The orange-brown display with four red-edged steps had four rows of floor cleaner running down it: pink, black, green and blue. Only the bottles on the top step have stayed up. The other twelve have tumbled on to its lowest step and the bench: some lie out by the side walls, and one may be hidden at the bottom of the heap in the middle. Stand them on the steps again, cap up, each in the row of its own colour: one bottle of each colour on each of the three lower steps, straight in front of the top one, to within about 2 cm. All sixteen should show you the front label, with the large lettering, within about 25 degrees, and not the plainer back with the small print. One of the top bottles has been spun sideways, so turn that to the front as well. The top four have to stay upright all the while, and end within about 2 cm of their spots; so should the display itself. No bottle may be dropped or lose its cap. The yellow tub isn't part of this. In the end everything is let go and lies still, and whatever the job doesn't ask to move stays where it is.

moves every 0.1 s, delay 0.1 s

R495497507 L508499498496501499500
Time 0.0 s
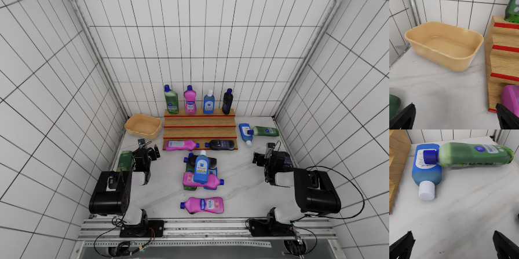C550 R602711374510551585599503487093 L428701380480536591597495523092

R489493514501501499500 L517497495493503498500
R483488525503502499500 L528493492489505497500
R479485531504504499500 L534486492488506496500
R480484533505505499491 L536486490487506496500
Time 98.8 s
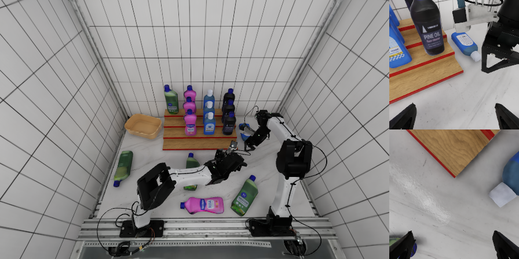C550 R582703382481598502574513566092 L549686358537546581591501458091

R513504556514525498500 L493561461478506521500
R514504555514525497500 L493564460477506522500
R515504559515526497500 L493568458476506524500
R513503555515521497500 L492564465480505523500
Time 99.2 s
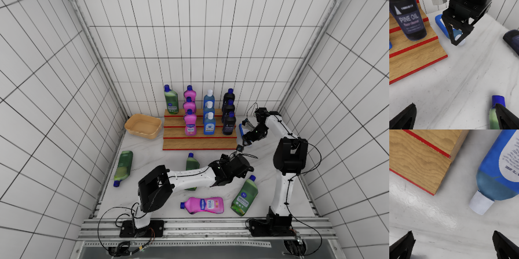C550 R584705392484598509589511545092 L555687347541560568587497450091

R513505554515522497500 L493568459479506524500
R512502545514516497500 L485570469482504524500
R511499541515512497500 L483567477485502522500
R511500546515514497500 L485567471483504523500
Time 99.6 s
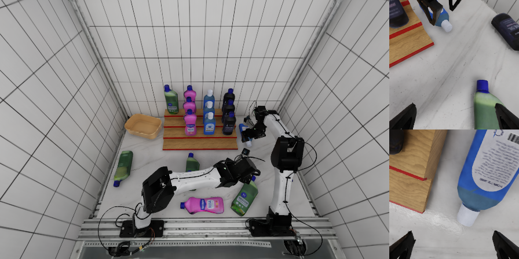C550 R585708398486598512594509532092 L558690339542569560584496446091

R511501549516516497500 L491566462480505524500
R511501547515514497500 L492563465482505522500
R510501544515514497500 L491565459480506524500
R509498540514510497500 L482565469483504524500
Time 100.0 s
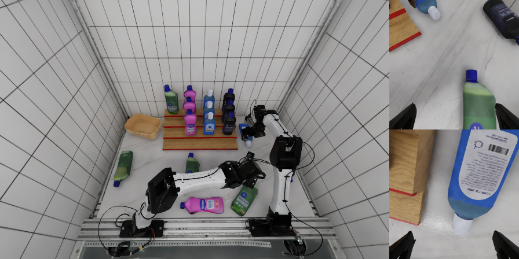C550 R587709402489598515597508522092 L562691332542576550581493441091

R509498543515511497500 L484564468483504524500
R510499544515511497500 L484565464482504524500
R509499540515510497500 L483563469484504523500
R509500541515511497500 L482562470485504523500
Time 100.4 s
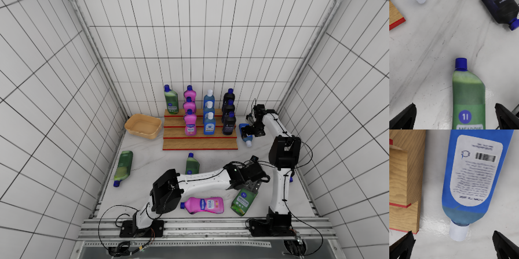C550 R588710405491598517599506515092 L566694325542581540578491438091

R510499543515512497500 L480561472485503524500
R510500545516513497500 L481559474486503523500
R509500546516513497500 L481559473487503523500
R508498540515510497500 L476559477489502523500
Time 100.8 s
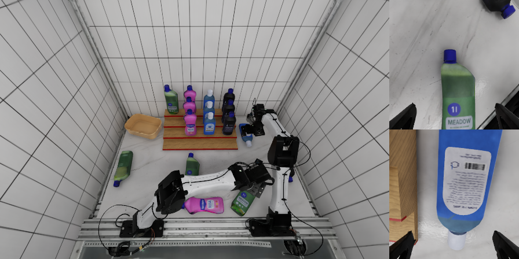C550 R589711408493598519600506507092 L568695320540585533576489436091

R507496538515507497500 L476559479489502522500
R506495535514505497500 L476558481489502522500
R505495534514504497500 L477557481490502521500
R505495533514504497500 L478556481490502521500
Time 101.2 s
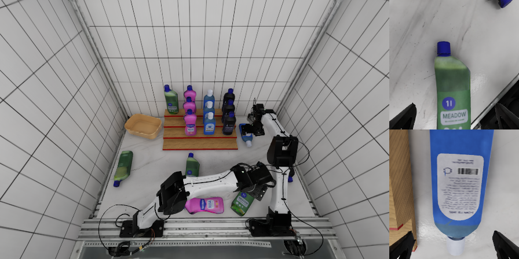C550 R589711410494598521600505504092 L569696317539588529575488435091

R505496531513503497500 L478557480490502522500
R504496530513503498500 L479556480490502522500
R502495527512502499500 L477556483491501521500
R501494523510501499500 L474556485492501521500
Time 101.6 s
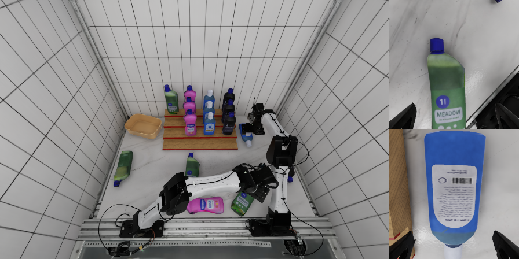C550 R590712413497597525600503501092 L570697315538589525574487434091

R500494518509500500500 L473555487493500521500
R500495513506500500500 L473554489494500520500
R499497508504499500500 L474554489494500520500
R499499503 L474554489494500520500
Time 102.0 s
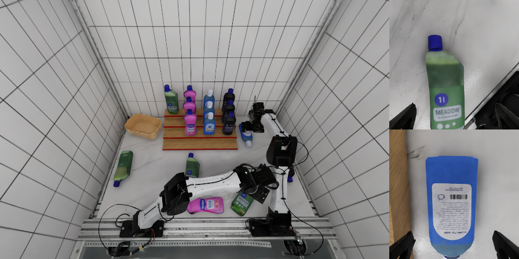C550 R591710417497595531600502501092 L570697314537590524574487434091

L475551490494500519500
L477541492495500516500
R499500498 L482525495497500511500
R499501498 L489510497499500506500
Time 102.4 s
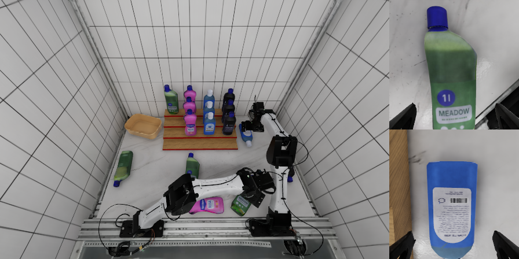C550 R591710418498594533600502501092 L565709312525595520575494434091

R499501498 L496500500
R500501498
R500501498 L500498501
R500501498 L501498501
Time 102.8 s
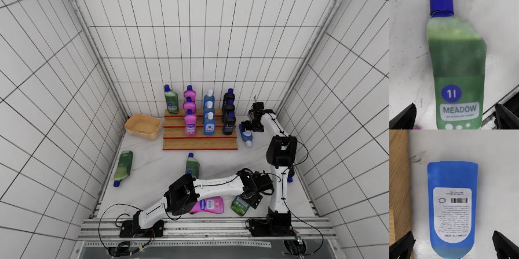C550 R591710418497594533600502501092 L562711311521596519575497434091

R500500498 L501498501
R500500498 L501498501
R500501498 L501498501
R501500498 L501498501
R500501498 L501498501
L501498501
L501498501
L501498501
L501498500
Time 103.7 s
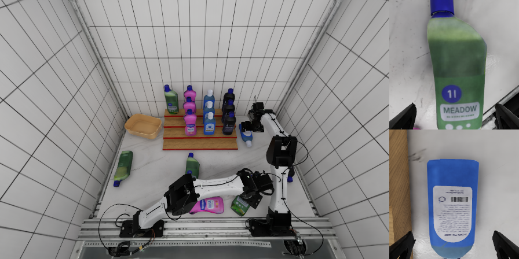C550 R591711418497595532600502501092 L563711311521596520575497434091

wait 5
R500500496499500500500
R499501493
R498508492497500500500
R497509494497500500500
R497510504499500500500
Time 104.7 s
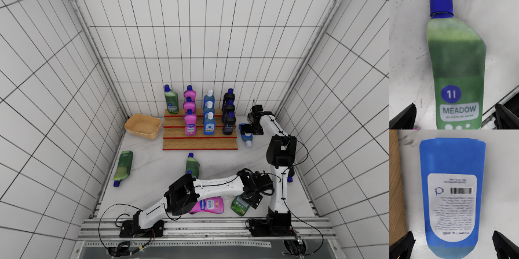C550 R590715414497596527600502501092 L563711311521596520575497434091

R498518507498500500500
R499526509
R499530509497501500500
R499523508
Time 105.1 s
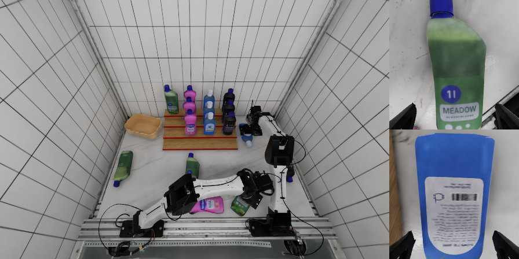C550 R590721415497597523600503502092 L563711311521596520575497434091

R499514510
R499506509
R499504509
R499504508
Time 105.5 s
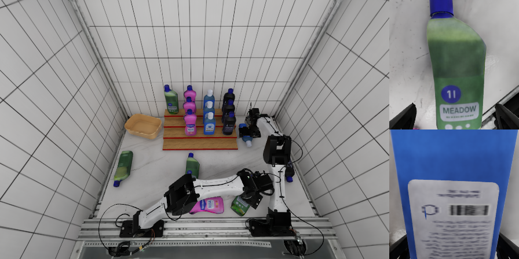C550 R590725416497597522600503502092 L563711311521596520575497434091

R499504507
R499504507
R499504506
R499504506501501500465
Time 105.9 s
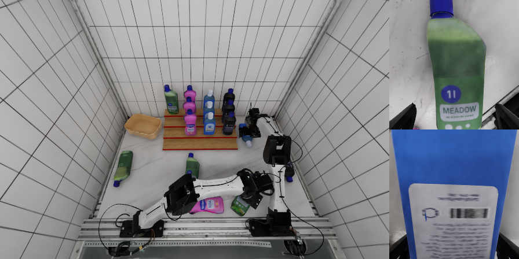C550 R590725416497597523600502502092 L563711311521596520575497434091

R500504505501501501465
R500503503500500501481
R500503502500500501486
R500503502500500501486
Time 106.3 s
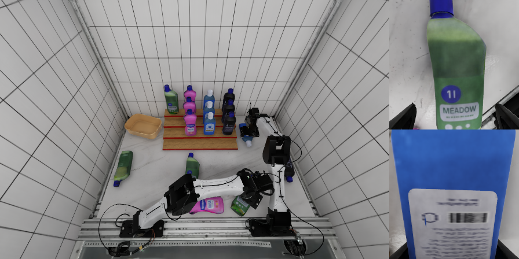C550 R590725417498597523600502501072 L563711311521596520575497434091

R500503501500500501486
R500499501
R500494502501500500490
R500486503502500500490
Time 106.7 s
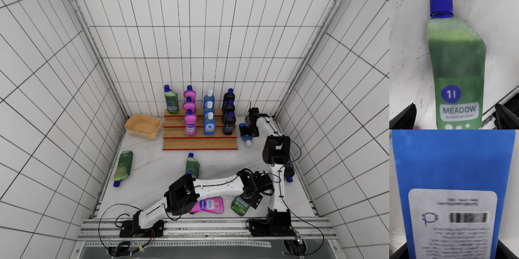C550 R590725418498597524600502501072 L563711311521596520575497434091

R500478504503500500490
R500467505505500500490
R500456505507500499490
R500445506509500499490
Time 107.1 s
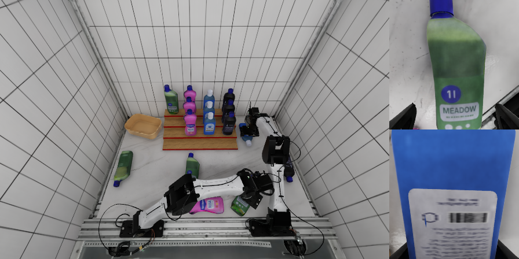C550 R590725418498597523600502501072 L563711311521596520575497434091

R500435508511501499490
R504424506512500501490
R504428506512500501490
R508423501512500502490
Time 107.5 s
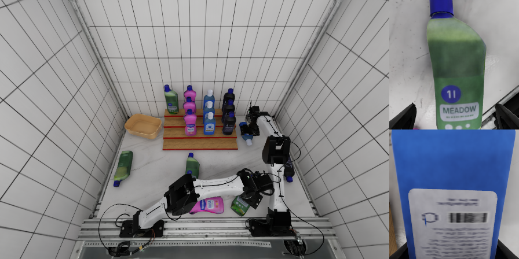C550 R590721418498597523600502501072 L563711311521596520575497434091

R507428501511500502490
R514423496511499505490
R514429498512499505490
R520426492511499507490
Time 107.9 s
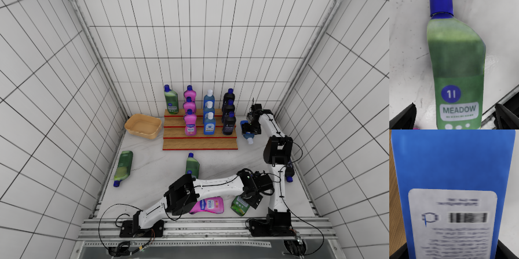C550 R592715416494597523600506500072 L563711311521596520575497434091

R522425485510498509490 L500501498
R523426478509497512490 L501501495
R523428472509497512490 L502510494499500501500
R521429469509497513490 L503519494498499503500
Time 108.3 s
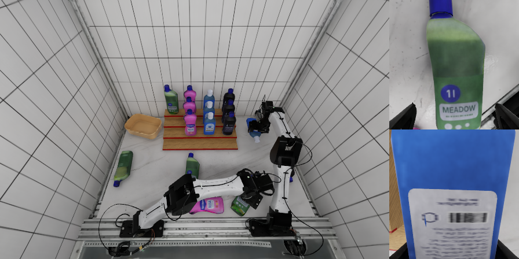C550 R600705411485596525599516498072 L563710311522596520575497434091

R517431468510497511490 L504530498498499505500
R513431468511496510490 L505541502498498506500
R510433466512496508490 L506549504497498507500
R509434465513497505490 L505551505497498508500
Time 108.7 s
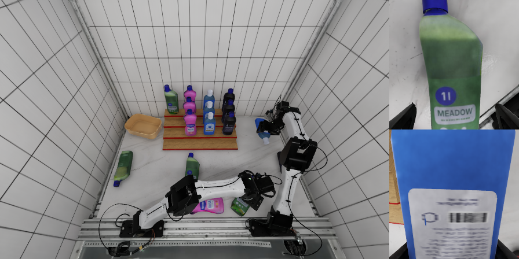C550 R607698403477594526597525496072 L564714310520596519575497434091

R509435463514498502490 L505541505498498506500
R508436464516499499490 L505532504498499504500
R507436466518500496490 L502523503499499503500
R507438467519501494490 L502519503499499503500
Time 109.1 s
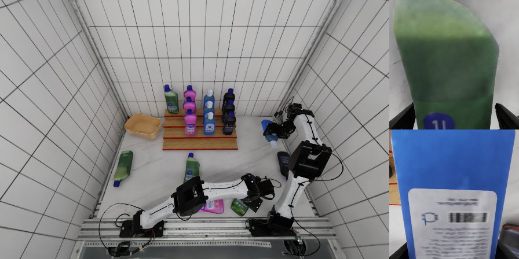C550 R611688389476593529596527495072 L565722310516597518575500434091

R507440468520502492490 L501518502499499503500
R509442468520503490490 L501519502499499503500
R510445467520504488490 L498520502498499504472
R511446466521505487490 L498520502498499504472
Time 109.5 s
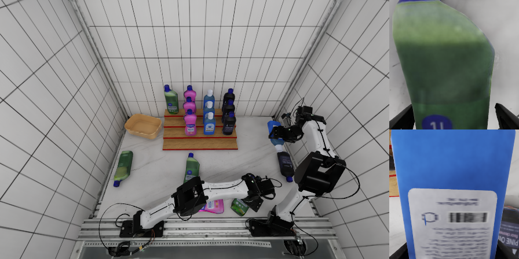C550 R613679378482591538597522493072 L565722311515597519576501435080

R511448466521505486490 L500518500498499503483
R512449466522506486490 L499517500498499502485
R512452470521506486490 L500512500498499501485
R511455473521505486490 L501507500499500500486
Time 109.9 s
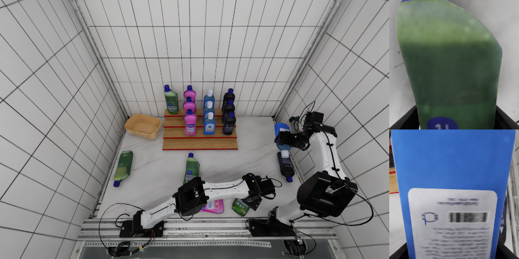C550 R614672365493587549598514489072 L566722311515597519576501435078

R510459480519504487490 L502498501499500499490
R509463485518503488490 L504489501500499498490
R508465489516503489490 L506477502500499496490
R508466490516503490490 L507465502501500494490
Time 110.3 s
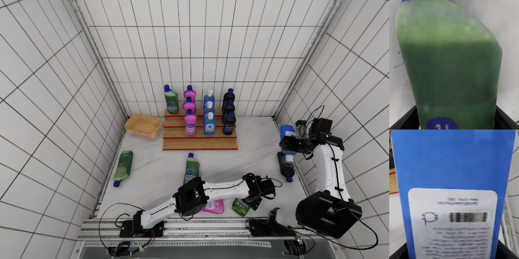C550 R615668359500584555599509486072 L566722311515597519576501435078

R507466490515502490490 L508453502502500493490
R507465490516502490490 L509441502502500491490
R507465490516502489490 L507434508504499489490
R506466491515502490490 L505434512505499488490
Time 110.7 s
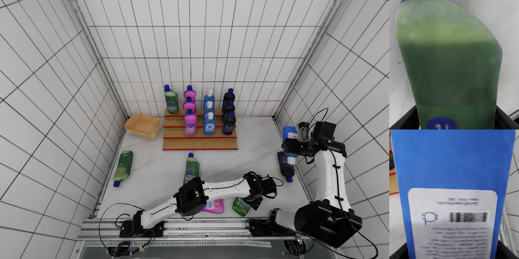C550 R616666355505581558598506483072 L567718311515597518576500435078

R506468493514502490490 L500437514506499489490
R506469497513501491490 L498435517507498488490
R505472499513501492490 L499433519507498487490
R505473500512500492490 L499431518508499486490
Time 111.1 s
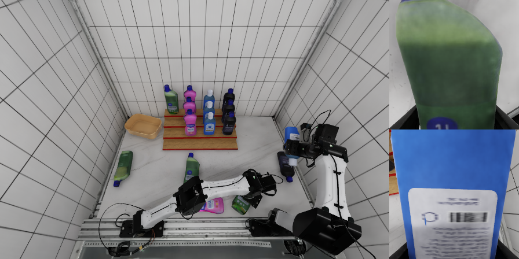C550 R616664353507580560598505482072 L564717313513598517577501437078

R505473501512500492490 L500434517508499487490
R505471501512500492490 L500438515508500488490
R505471501512500493490 L501442514508500488490
R504474501511500493490 L500442514508500488490
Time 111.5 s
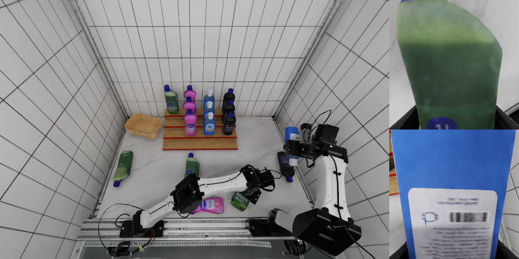C550 R617663353509578562598503482072 L563713316514597518578500438078

R503480501509500495490 L499441514509500488490
R501488502505500497490 L502441514509500487490
R501496502 L505441512509500487490
L507443511508500487490
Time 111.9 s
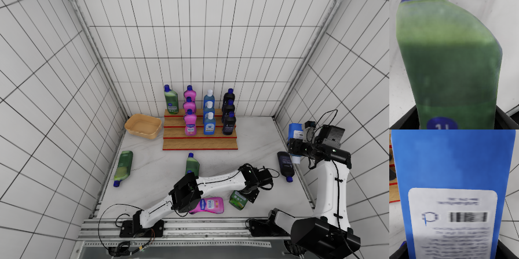C550 R618657353513572568598500482072 L561712317514597519578501438078

L507445510508500487490
L507445510508500487490
L507445510508501487490
L507447509507500488490
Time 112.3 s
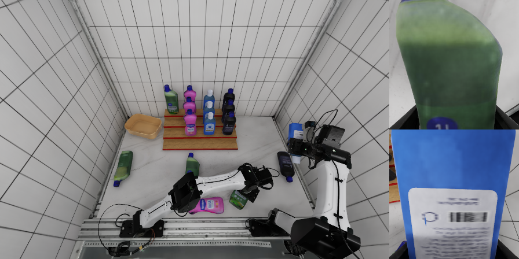C550 R618657353513572568598499482072 L561711317515597520578501438078

L505454507506500489490
L504467505504500492490
L504479502503500495490
L503492501
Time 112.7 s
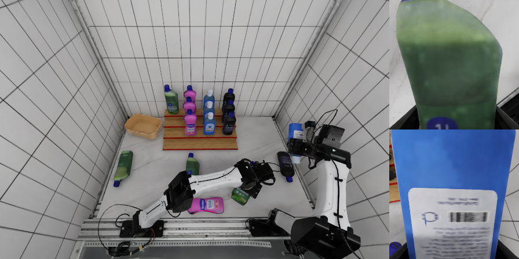C550 R618658353513573568598500482072 L562699319523594525578497438078

L502500499
L502501499
L493496509501499499490
L484491519503498499490
L474487528505497498490
